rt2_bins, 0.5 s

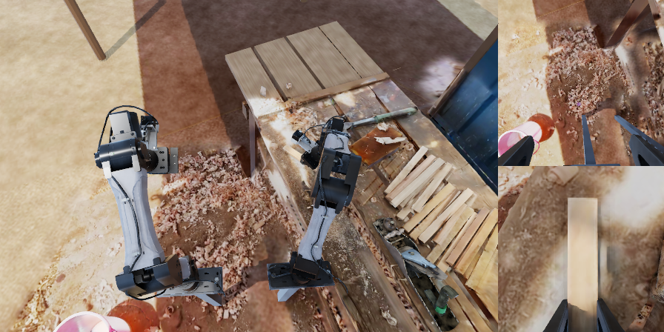R 424 -258 15, 31 33 -89, 72 -69 0, 26. L 274 218 303, 46 -2 -89, -2 -100 1, 92. Camera -142 -24 984, 49 -1 -87, -6 -100 -2

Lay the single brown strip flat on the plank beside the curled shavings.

0 129 128 128 128 128 128 103 128 128 128 128 128 128 0
